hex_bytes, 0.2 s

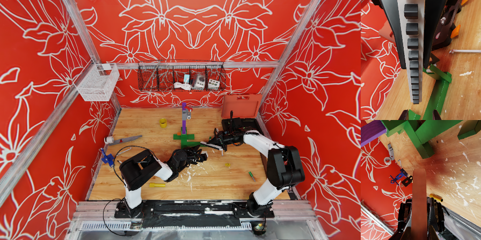R 160 740 447, -87 49 3, 40 74 -54, 16. L 102 771 438, 69 18 70, 38 74 -55, 26. Camera 881, -1 76 65, 100 1 0

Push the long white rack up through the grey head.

800800800800800800FFF8058067B3800800800BD7
